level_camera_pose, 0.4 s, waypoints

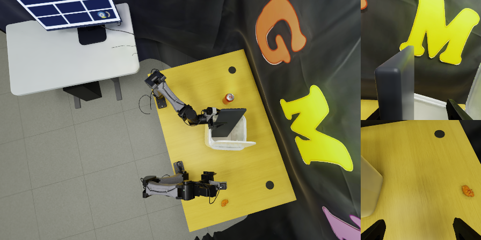R 199 1074 -210, 70 71 5, 7 0 -100, 83. L 236 975 147, 98 -19 6, 0 -29 -96, 64. Camera 1330, 0 99 14, 100 0 0
R550768198570571505507500400083 L559744287598481506500471404064

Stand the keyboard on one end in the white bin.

R550768198571571505507500400083 L555747289599488505502477403085
